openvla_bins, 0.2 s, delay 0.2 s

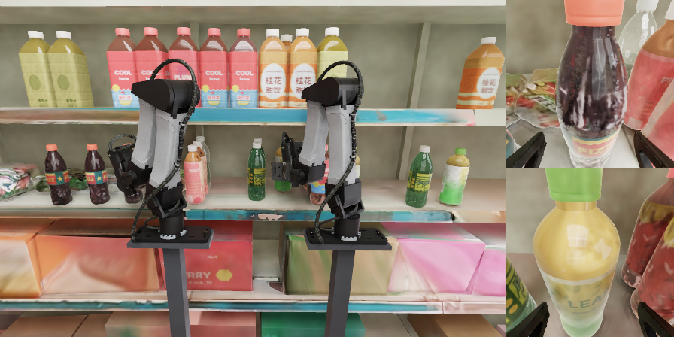R 133 4 1041, 3 -7 100, 100 -3 -3, 86. L -318 24 947, 17 -8 98, 98 2 -17, 86. Camera 391, 0 -96 -28

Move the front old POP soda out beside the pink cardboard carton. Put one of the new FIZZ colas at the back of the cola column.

118 130 100 131 124 126 235 97 125 114 130 93 128 235
